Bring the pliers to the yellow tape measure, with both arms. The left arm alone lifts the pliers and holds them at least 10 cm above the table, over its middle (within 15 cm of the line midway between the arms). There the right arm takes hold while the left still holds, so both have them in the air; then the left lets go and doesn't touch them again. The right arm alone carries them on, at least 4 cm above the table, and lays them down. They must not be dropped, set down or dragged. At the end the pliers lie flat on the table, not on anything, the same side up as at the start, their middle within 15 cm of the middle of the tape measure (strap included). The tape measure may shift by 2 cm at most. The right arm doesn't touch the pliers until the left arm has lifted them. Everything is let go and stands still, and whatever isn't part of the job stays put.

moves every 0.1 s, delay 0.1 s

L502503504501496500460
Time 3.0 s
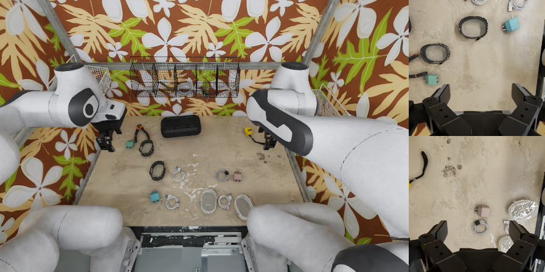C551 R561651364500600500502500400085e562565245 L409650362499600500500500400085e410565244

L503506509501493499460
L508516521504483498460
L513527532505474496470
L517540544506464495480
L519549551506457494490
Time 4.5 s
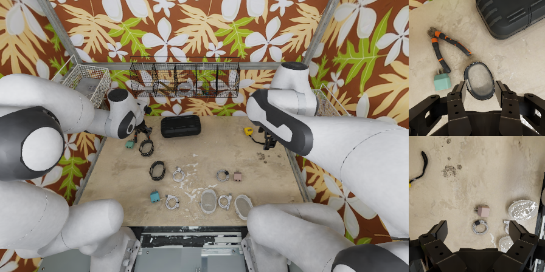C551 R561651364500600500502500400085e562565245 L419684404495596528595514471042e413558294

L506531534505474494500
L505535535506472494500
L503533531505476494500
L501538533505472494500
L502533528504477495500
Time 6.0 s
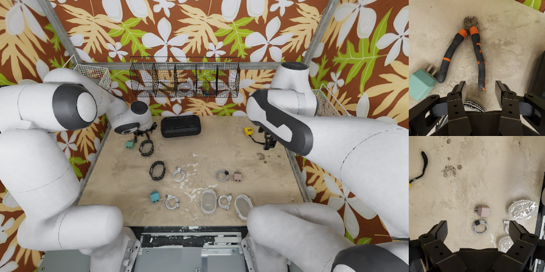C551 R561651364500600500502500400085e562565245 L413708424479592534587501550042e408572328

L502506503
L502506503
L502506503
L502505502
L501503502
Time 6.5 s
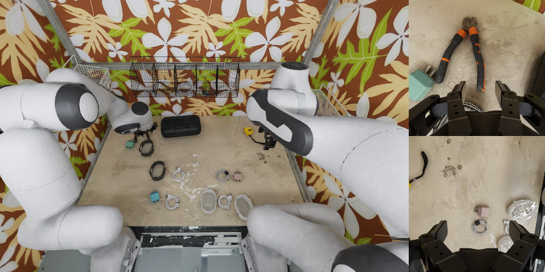C551 R561651364500600500502500400085e562565245 L413709424479591535586500550042e408572328

hold
hold
hold
hold
hold
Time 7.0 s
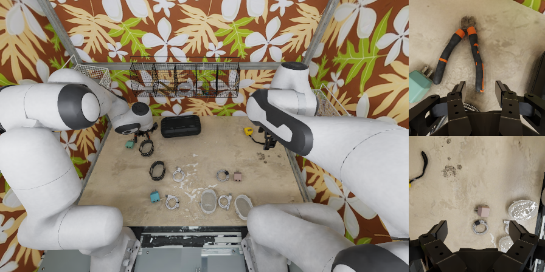C551 R561651364500600500502500400085e562565245 L413710425480591535587500550042e408573329

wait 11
L498504501
L497509504
L495517508
L494525512500501500500
L495529514
L497530515
L500526514
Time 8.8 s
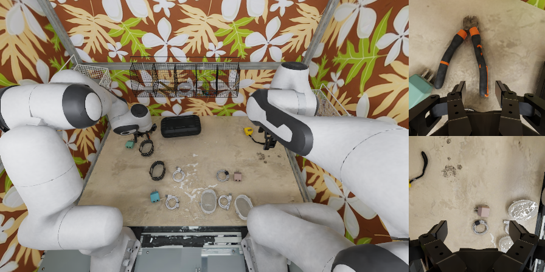C551 R561651364500600500502500400085e562565245 L411714426479591535587501549042e408575332

L501520513
L502514511
L502509509
L502507508
L502506507
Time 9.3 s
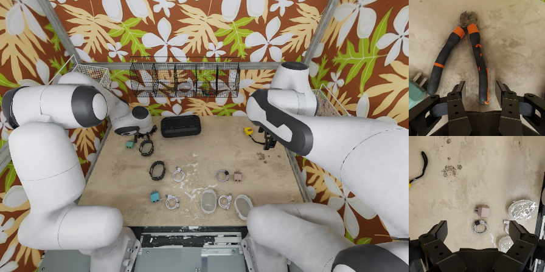C551 R561651364500600500502500400085e562565245 L410718428480591535587501549042e408578336

L502506506
L502506505
L501505503500500499460
L501503502500500499460
L500501501500500500461
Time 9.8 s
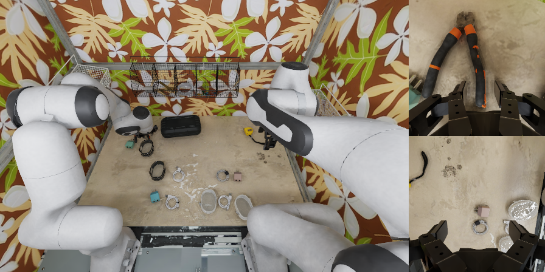C551 R561651364500600500502500400085e562565245 L411720429480591535587500549034e409580338

L499499500500500500471
L500499499500500500481
L500499499500500500484
L500499499500500500484
L500499499500500500484
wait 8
L501494499
L502489499
L505473498
L509458497
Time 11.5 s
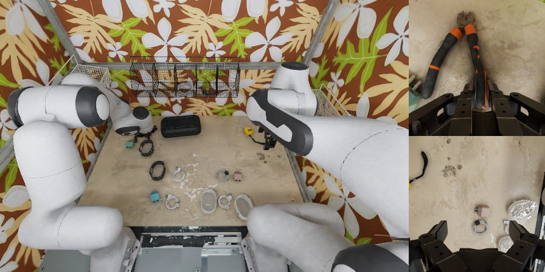C551 R561651364500600500502500400085e562565245 L411720430480591535587500549016e409580338

R495501504500500501471 L519439488499511501490
R490502508500499501471 L525427478499522502490
R475505520500498503474 L533429464499536503490
R460508532500498504484 L535439456499542503490
R464508529499498504494 L525458459499535503490
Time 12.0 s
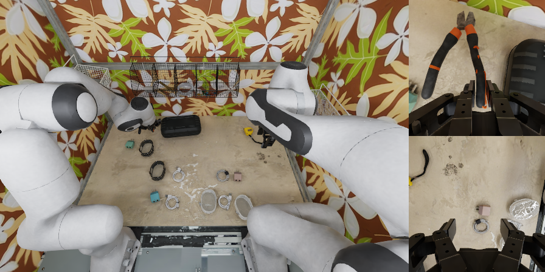C551 R560650364500600501503501400062e563564246 L421704430488591540594498533016e408572328

R454512538498498504500 L522472461499534502490
R466511530498499503500 L515483469499527502490
R456513538499499505500 L518486472499529502490
R467510529499500504500 L516488474500528502490
R456513537499499505500 L519488474500530502490
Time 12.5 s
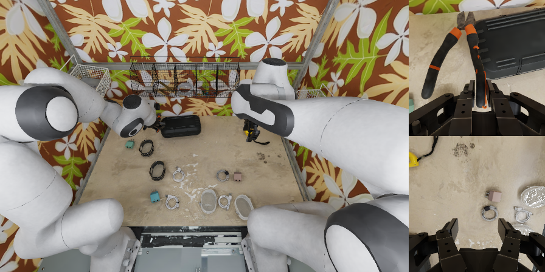C551 R547653374496600500507501400056e563560258 L434692420504591541600498493016e407564315

R466511529499500504500 L516489475501528502490
R455514538499499505500 L517491474501530503490
R465512529498500504500 L514492476501528503490
R455516537498499505500 L523494470501537503490
R445520544498499506500 L532495465500545503490
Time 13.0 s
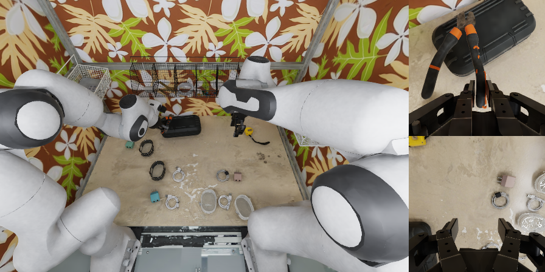C551 R534656383491600500509501400056e561557270 L444688414519591537591498459016e404562310

R438526550499498507500 L542497460499550502490
R434531552498498507500 L549497459498551499490
R440535547498498506500 L550497460498547498490
R447537542498499506500 L549496462498543497490
R459536533498499505500 L543495468498535497490
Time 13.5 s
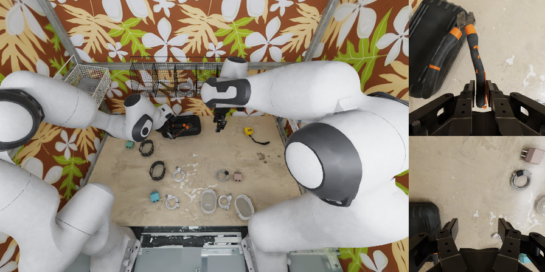C551 R513664397484599499514501401056e557557291 L461687401532592522552503414016e394563309

R467533525499500504500 L536495473498528497490
R477526517499500503500 L527496480498520498490
R484520512500500503500 L520498484497515499490
R489512508 L512498489498510500490
R492506506 L507498493498507500490
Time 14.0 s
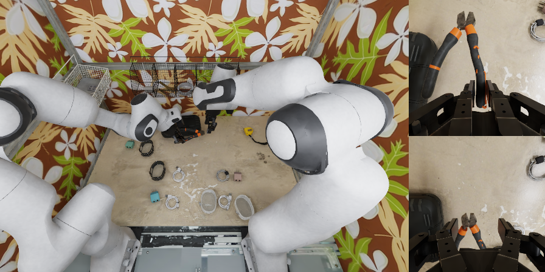C551 R504674403481598497515500401056e553560304 L472686394539591513528502404016e388566312

R493503504 L503499495498505500490
R493502504 L502499496498505500490
R493503503 L501499495498505500490
R493503503 L501499495498505500490
R494504503 L501499496498503500490
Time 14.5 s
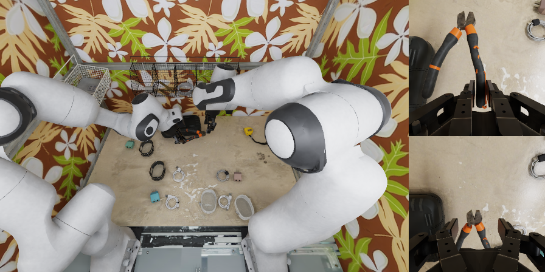C551 R503674404481598497515500401056e553561305 L473686393539591511525501403016e388566313

R496504502 L501499497
R498503502 L501499498
hold
hold
hold
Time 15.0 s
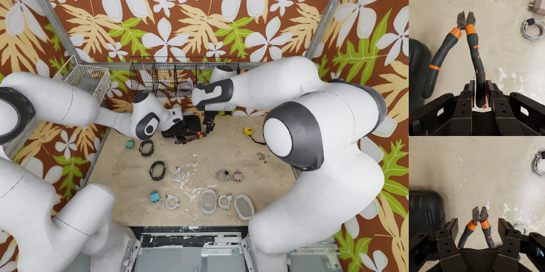C551 R502675404480598497515500401056e553561306 L474686392540591509522500402016e387567313

hold
hold
hold
hold
hold
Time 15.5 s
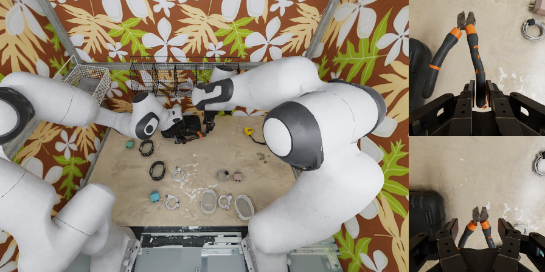C551 R502675404480598497515500401056e552561306 L474686392540591509523500403016e387567313

hold
hold
hold
hold
hold
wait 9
